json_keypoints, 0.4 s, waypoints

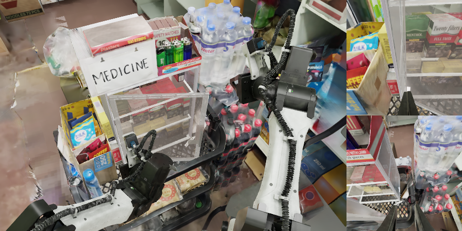R 319 -333 368, 86 12 -49, 9 -99 -8, 25. L 325 -15 158, 95 13 -27, 13 -99 -2, 0. Camera -127 -4 855, 60 -20 -77, -30 -95 1
{"right": {"points": [215.9, -347.2, 426.7, 317.2, -310.5, 369.4, 321.3, -354.9, 365.7]}, "left": {"points": [210.7, -30.6, 190.2, 326.4, -24.5, 157.5, 323.7, -4.7, 157.9]}}

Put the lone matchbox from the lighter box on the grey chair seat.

{"right": {"points": [280.8, -337.5, 460.1, 380.5, -270.4, 438.8, 397.8, -310.8, 437.7]}, "left": {"points": [210.6, -30.5, 189.9, 326.3, -24.4, 157.3, 323.6, -4.5, 157.6]}}
